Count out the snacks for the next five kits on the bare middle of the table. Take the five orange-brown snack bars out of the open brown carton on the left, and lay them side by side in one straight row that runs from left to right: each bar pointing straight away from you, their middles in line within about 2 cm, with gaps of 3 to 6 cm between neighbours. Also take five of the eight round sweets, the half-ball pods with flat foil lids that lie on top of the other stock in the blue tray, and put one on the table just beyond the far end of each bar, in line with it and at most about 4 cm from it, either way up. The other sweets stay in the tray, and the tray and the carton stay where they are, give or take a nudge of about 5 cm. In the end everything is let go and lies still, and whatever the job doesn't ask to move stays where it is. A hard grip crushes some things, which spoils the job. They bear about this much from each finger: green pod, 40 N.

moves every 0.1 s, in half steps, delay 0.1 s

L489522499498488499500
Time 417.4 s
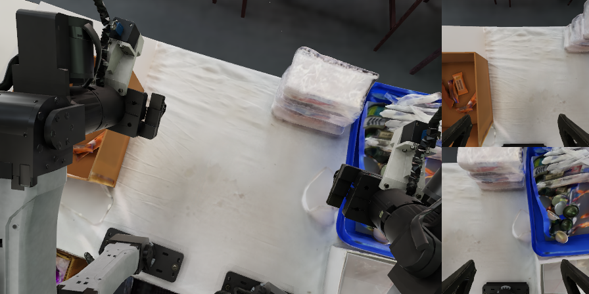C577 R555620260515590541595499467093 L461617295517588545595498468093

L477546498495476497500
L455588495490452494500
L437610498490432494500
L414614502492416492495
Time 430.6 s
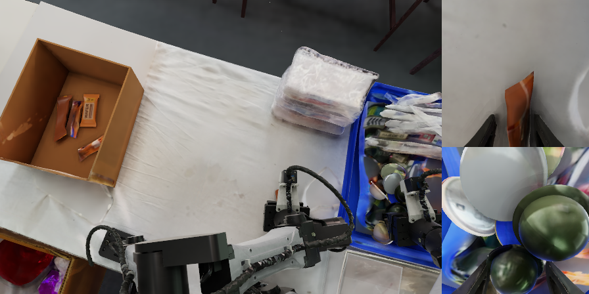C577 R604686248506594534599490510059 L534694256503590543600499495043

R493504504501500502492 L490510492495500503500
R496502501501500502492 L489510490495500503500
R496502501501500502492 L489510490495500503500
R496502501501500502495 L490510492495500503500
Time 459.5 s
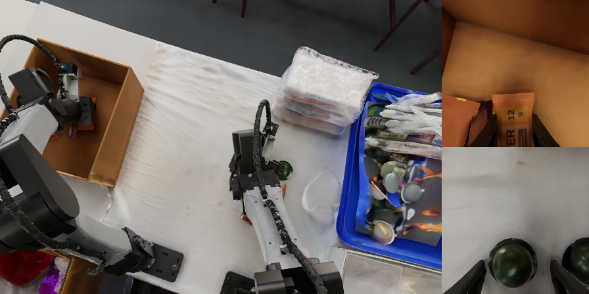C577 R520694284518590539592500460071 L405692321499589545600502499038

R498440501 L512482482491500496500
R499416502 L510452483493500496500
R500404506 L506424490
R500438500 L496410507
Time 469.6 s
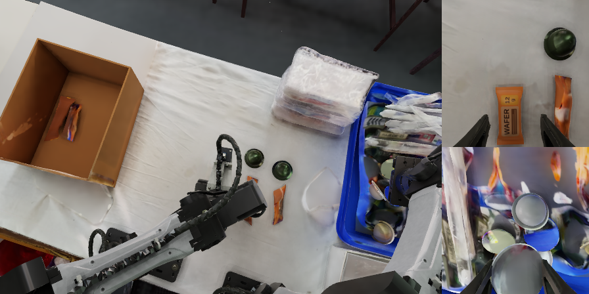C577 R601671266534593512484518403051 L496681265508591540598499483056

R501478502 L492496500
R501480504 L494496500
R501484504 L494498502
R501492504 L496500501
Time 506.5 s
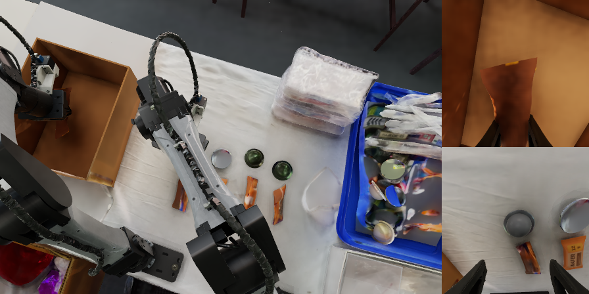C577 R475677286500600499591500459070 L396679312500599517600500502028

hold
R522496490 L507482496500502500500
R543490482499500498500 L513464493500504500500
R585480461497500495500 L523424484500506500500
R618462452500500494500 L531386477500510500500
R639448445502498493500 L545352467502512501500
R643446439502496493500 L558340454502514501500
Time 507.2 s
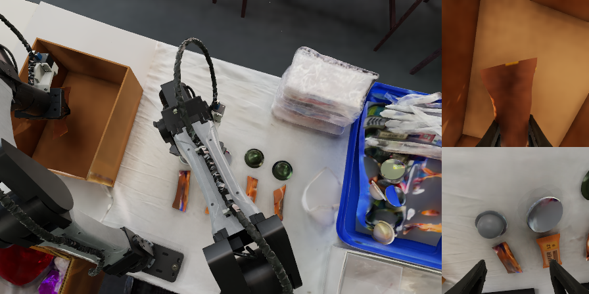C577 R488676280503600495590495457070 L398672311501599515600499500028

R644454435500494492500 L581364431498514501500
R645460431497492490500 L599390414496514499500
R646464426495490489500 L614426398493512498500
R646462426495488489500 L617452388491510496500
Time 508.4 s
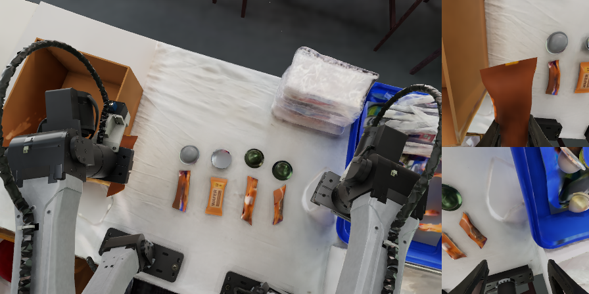C577 R561660251515598489585481452066 L446658272506599511598496480028

R644514450489484476500 L518616489510490506500
R643522454487486474500 L515612500514492505500
R618520469490486478500 L509582512516492506500
R594512479493486481500 L507560517516494506500
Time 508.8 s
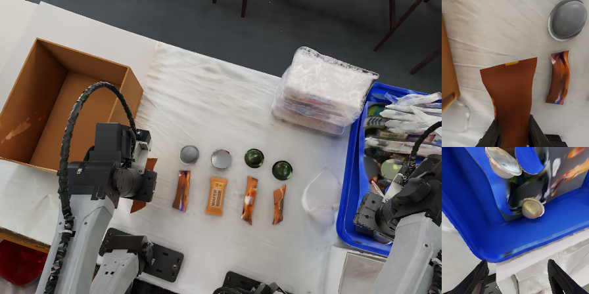C577 R583662241524595483584470454066 L452678265506600507598495481028

R558502493498488486500 L500526523516494506500
R532498502501490489500 L495510522514494505500
R517496508502492491500 L492500517510496506500
R510496508502496493500 L491500506505496505500
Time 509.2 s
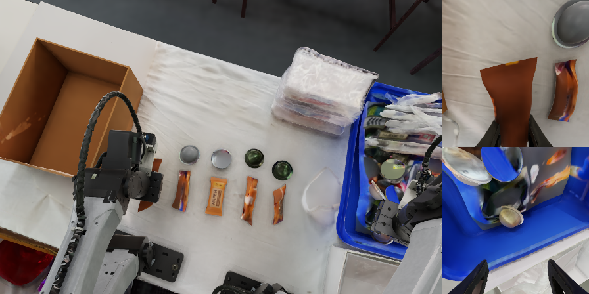C577 R591664238530594481584465458066 L453683267506599512598496483028

R507496504503496495500 L490502501503498505500
R507498502 L491502498503498505500
R505498503 L491502498
L494500500
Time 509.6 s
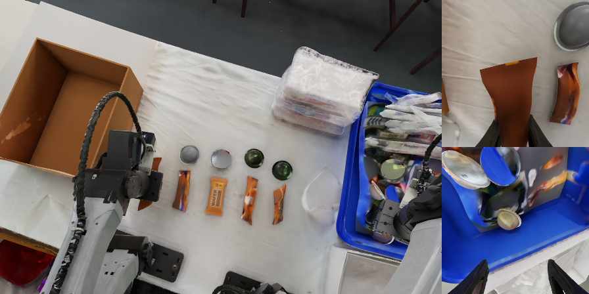C577 R592664239531593482584464460066 L452684268505599513599498483028

L496498501
hold
R497498497
R498496499
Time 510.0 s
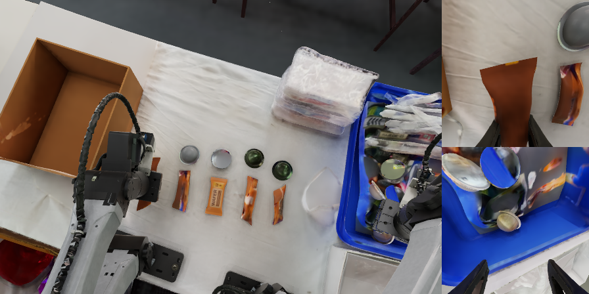C577 R592664239532593483584464460066 L452684268503599515599499484028

R498496501
hold
hold
hold
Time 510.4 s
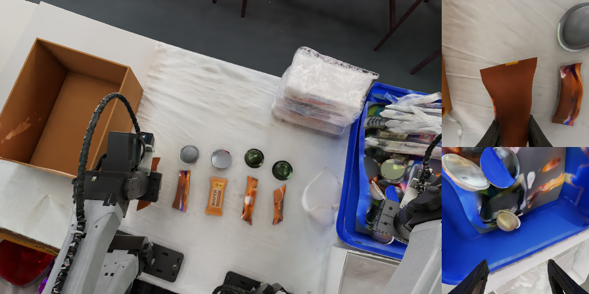C577 R592663239532593483584463460066 L452684268503599515599499484028

R504502509505506505500 L502504499
R511504520513510509500 L502508499
R525508541525520518500 L502516499
R537512561536530526500 L502520501
R540518574544534534500 L503526503
R535522578550536539500 L502528506
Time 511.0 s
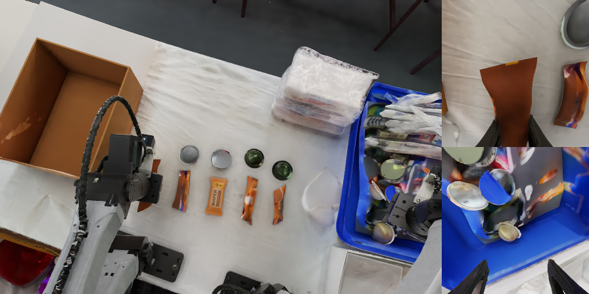C577 R598663244526596491582473449066 L452686267503599514599499484028

R529534579552536540500 L502524508
R527544580552536540500 L503520510
R514568562537528532500 L503514510
R507584550526518522500 L502514508
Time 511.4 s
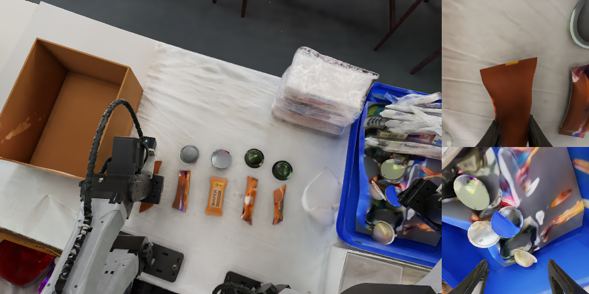C577 R604669253510599510573499432066 L452690267503599514599499484028

R503578536518510512500 L503512505
R501572529510506508500 L503514503
R507558525509504504500 L503514503
R508550523507504502500 L501514504
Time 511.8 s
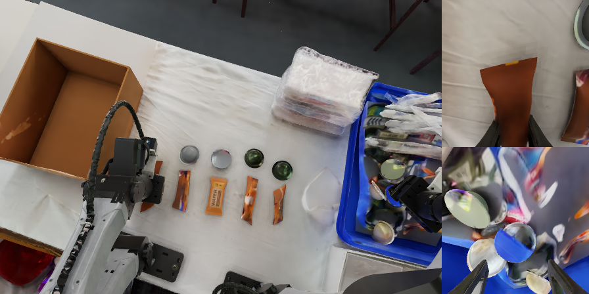C577 R604678257505599516570508429066 L452692267503599514599499484028

R505544519505504505500 L501512504
R505542517503502505500 L502510506
R500536516503502505500 L502508506
R497530513503502505500 L501506504
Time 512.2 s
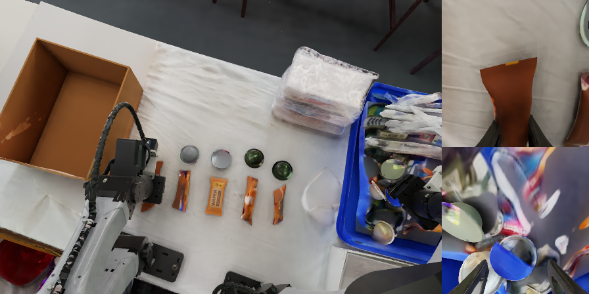C577 R606682258507598517569508428066 L452694267503599514599499484028

R495524512504502507495 L501504502500500500520
R495520512502502508495 L502502501500500500520
R492520510502502508492 L502502501498500501512
R492520510502502508492
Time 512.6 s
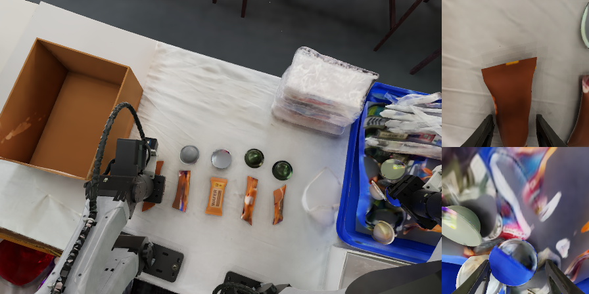C577 R606683258507598518569508428060 L452694267503599515599499484047

R494516510502500506492
R496510507501500504492
R499502504501500502492 L499498504
R502498501502500499492 L499498502
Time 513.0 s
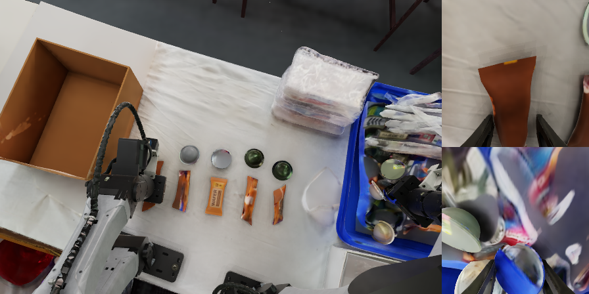C577 R605686259504598518568511428047 L452694267503599514599499484047

R502498501501500498492
R502498499499500498492
R499498498500500500492
R499500496498498501492
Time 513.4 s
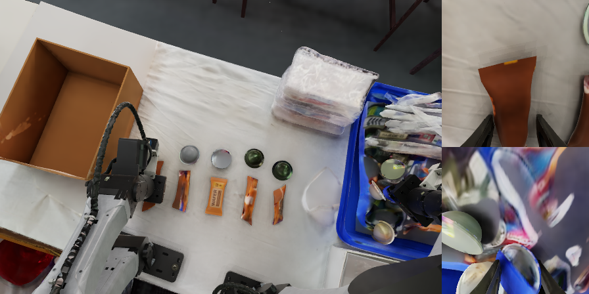C577 R605686260504598519568511427038 L452694267503599514599499484047

R497500497498498501492
R495502497498498501492
R495502497498498501492 L501496502
R496504499498498501495 L501496504
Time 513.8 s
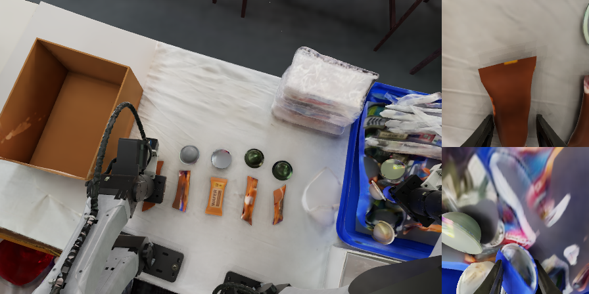C577 R605685260504598519567511427034 L452694267503599514599499484047

R496504499498498501495 L501498504
R495478497498496501506 L501468502
R495452495 L500442500
R494430493 L500420500
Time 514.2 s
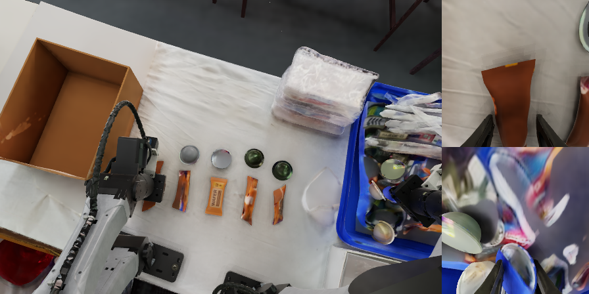C577 R606685260504598519567511427032 L452692268503599515599499484047

R494414491500496500506 L499420488
R492428492 L499456473490500501500
R489446490499496498506 L498486468486500502500
R500500500500500500500 L500500500500500500500
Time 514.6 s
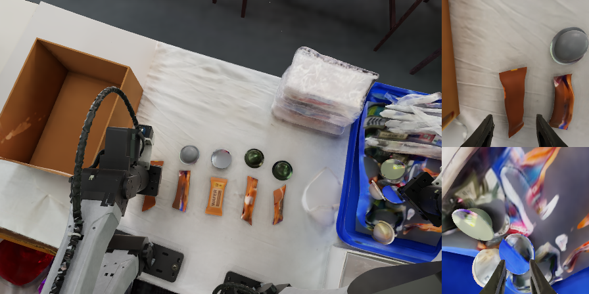C577 R606677260503598518567511427026 L452680271503598520599500484047

R500500500500500500506 L500500500500500500500
hold
R500498500500500500506
hold
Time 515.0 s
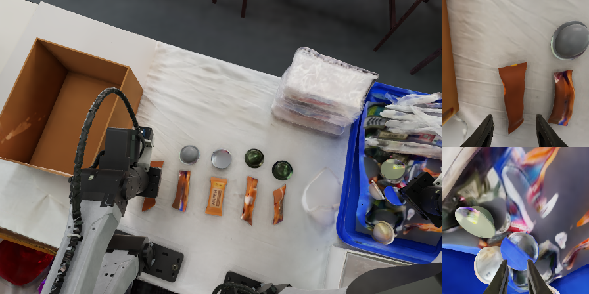C577 R606677260503598518567511427022 L452680270503598519599500484047

R500498500500500500506
hold
R500498500500500500506
hold
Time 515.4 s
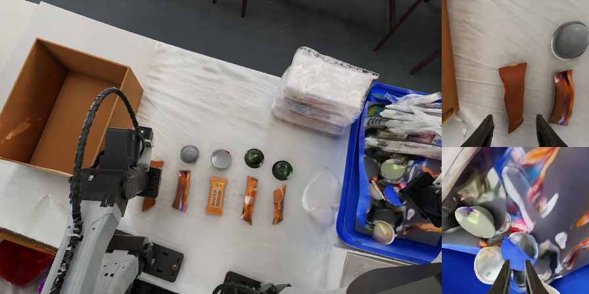C577 R606677260503598518567511427017 L452680270503598519599500484047

hold
R500498500500500500514
hold
R500498500500500500493
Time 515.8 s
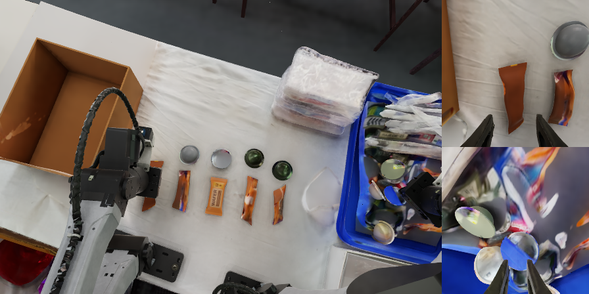C577 R606677260503598518567511427025 L452680270503598519599500484047

R500498500500500500492
R499498498500500500493
hold
hold
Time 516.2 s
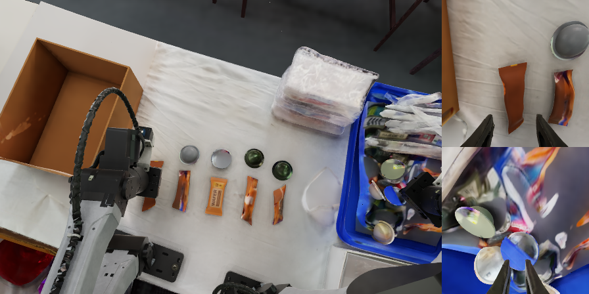C577 R606677260503598518567511427017 L452680270503598519599500484047

hold
hold
R499500498497500497540
R497502497497502495540
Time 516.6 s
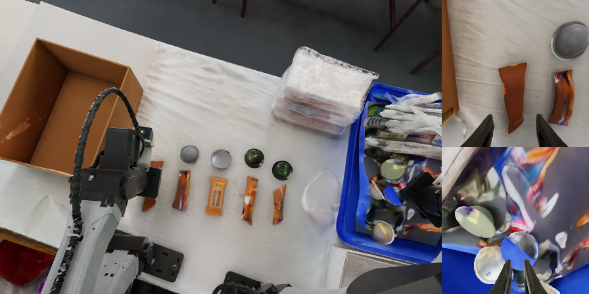C577 R605677260503598518567512427025 L452680270503598519599500484047

R496504493494504493532
R496506491491504490512
R497504488491506488506
R501498489492506486500
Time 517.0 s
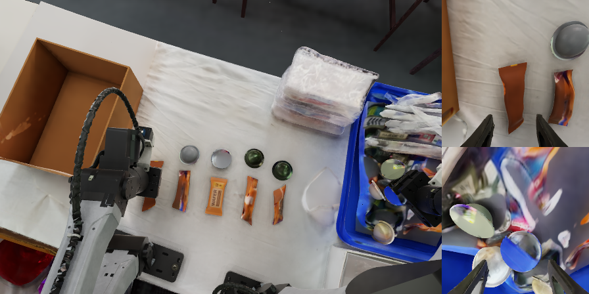C577 R604679259503599515566509426066 L452680270503598519599500484047

R503494489493506483500
R505492488493506483500
R506490490494504485500
R507488494497504488500
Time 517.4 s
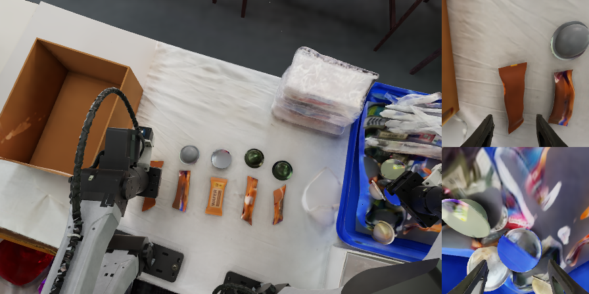C577 R603680258507599511565504424066 L452680270503598519599500484047

R510504497499504490500
R510518497500502492500
R508528500500502492500
R511534501498502494500
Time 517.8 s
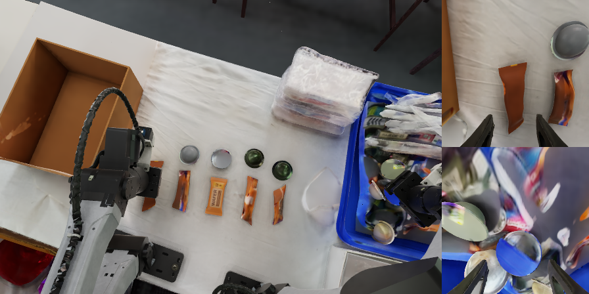C577 R604681259509599511565503424066 L452680270503598519599500484047

R511534501498502494500
R508536500
R503532497
R503524495
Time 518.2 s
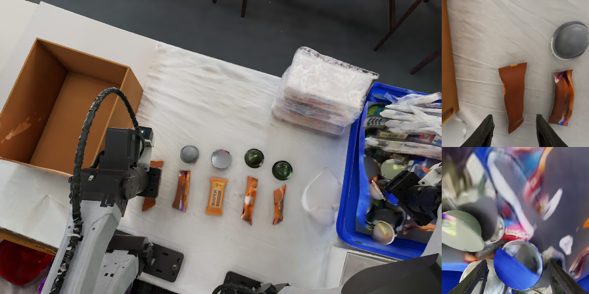C577 R605684259511599512565502424066 L452680270503598519599500484047

R503518495495500497495
R501516496496500499495
R500518494496500499492
R501516496496500499492
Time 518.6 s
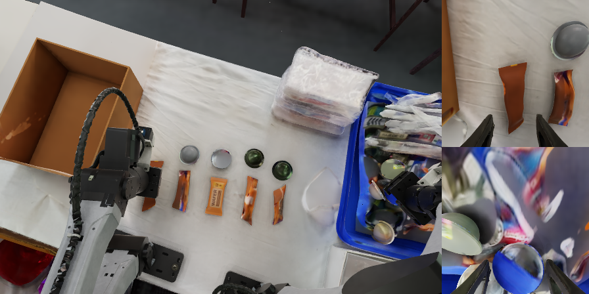C577 R605685259511599512565502424061 L452680270503598519599500484047

R498514494496500499492
R499510496498500499492
R499506498498500499492
R501504498500500500492
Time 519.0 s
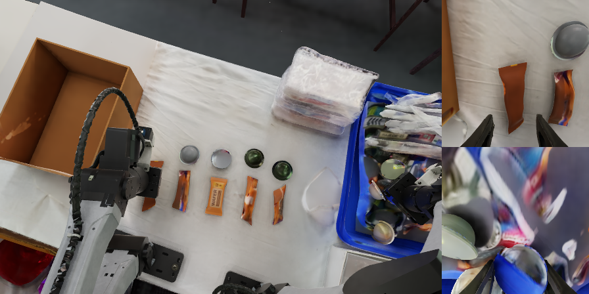C577 R605687259511599511565501424051 L452680270503598519599500484047

R501504498500500500495
R501504498500500500495
R499478496500500500506
R499450496
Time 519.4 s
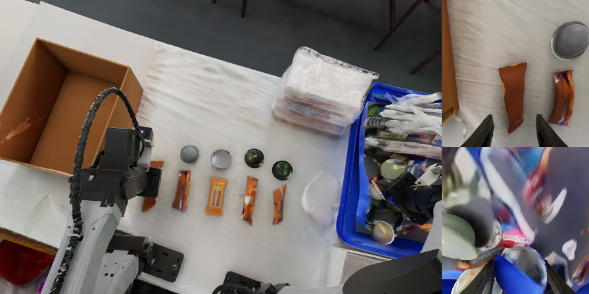C577 R605687259511599511565501424051 L452680270503598519599500484047

R497428495
R499406496
R499416496
R499432496
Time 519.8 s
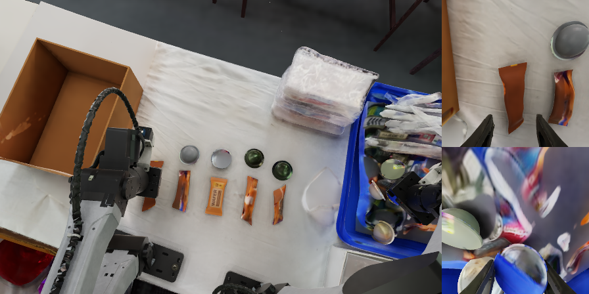C577 R605682259510599509565501424051 L452680270503598519599500484047

R497450495
R499460498
R502460499
R504460501505500495500
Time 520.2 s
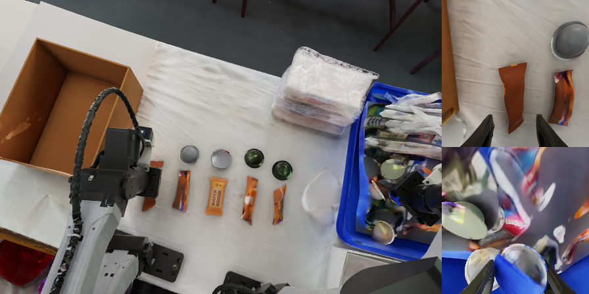C577 R604680258509599508565501424051 L452680270503598519599500484047

R505462503505500495500
R505472503505500495500
R502486501
hold
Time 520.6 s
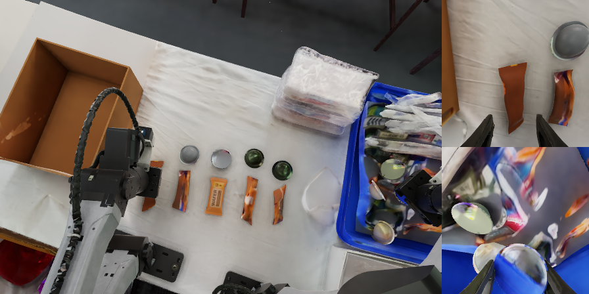C577 R605674259512599511565500424051 L452680270503598519599500484047

R498506501
R498506501
R500506500
R500506500
R500506500
R500506500
R500506500
R500506500
R500506500
R500506500
R500506500
R500504500
R500504500
R499504498
R500504500
R492480500500496500500 L500478500
R486454502502490499500 L500456500
R451420509507480496500 L500412500
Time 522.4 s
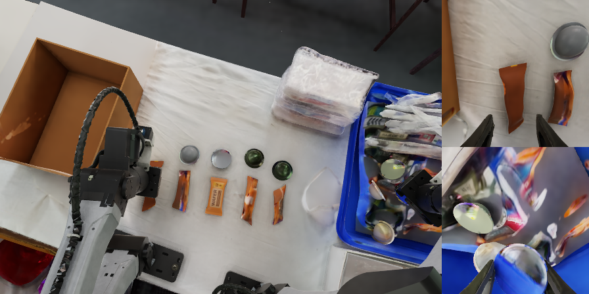C577 R604674258512599511565500424051 L452678271503598519599500484047

R420386517514468492500 L498384494
R374394531520462489500 L488366493
R338426537520460491500 L475366490492498500500
R321472535517462495500 L442392501488496501513
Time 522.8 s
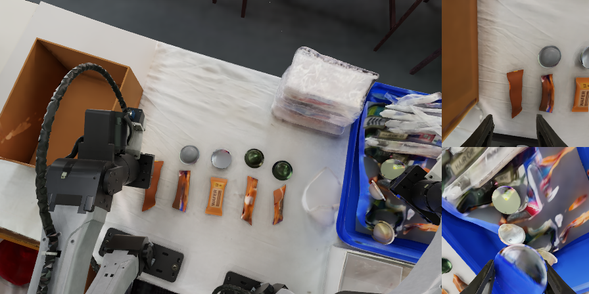C577 R592661261515597518575500434051 L452657276503597526599501485047

R330490539517466495500 L419416513485494500513
R342494544519474493500 L400448528485498498507
R349492548521480492500 L395466542491502496500
R352498549521486492500 L392478553495504495500
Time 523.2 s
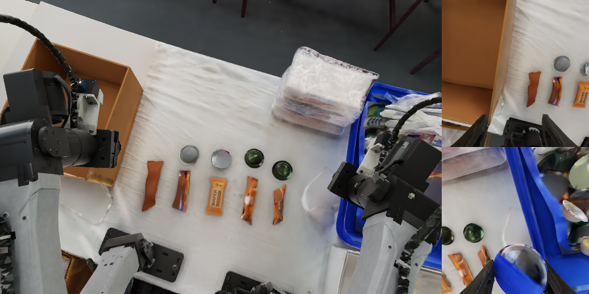C577 R561662266511596525588502453051 L436642282499597523600502495059

R356506548519492493500 L390482562499506496500
R358514548517496493500 L394484567503504495500
R360518549517500493500 L396488569505500495500
R362518549519504493500 L423494551505498495500
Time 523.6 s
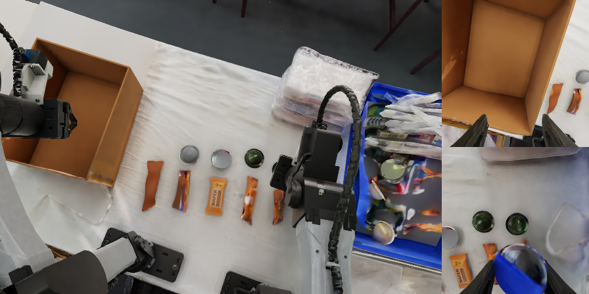C577 R533665272508595531595502468051 L415638293498597523600502499059

R363520553519506495500 L444500540505498495500
R363524553517506495500 L478502518502500493500
R361526555517506495500 L492500510503502495500
R359518560520506497500 L503502503501502496500
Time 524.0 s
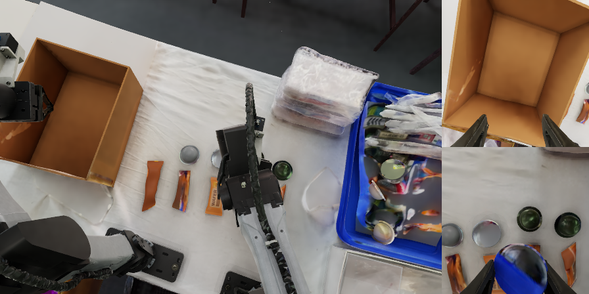C577 R508672277509594534597499476051 L405638299498597525600502502059

R352508568525504500500 L504504501
R351502570525502502500 L504504501
R349506569523502500500 L504504501
R353508564521500501500 L502504501
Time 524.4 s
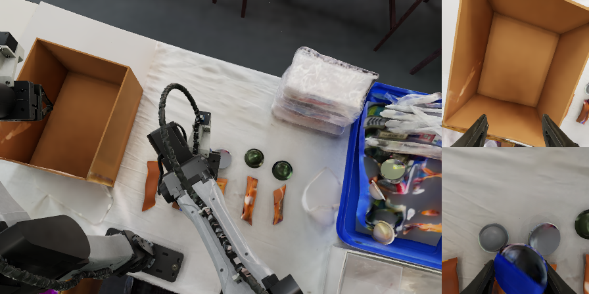C577 R482679284509592538598498482051 L405638300498597525600501502059

R360510558518500499500 L502504499
R388504546516500500500
R412498542515502500500
R456492528512504499500
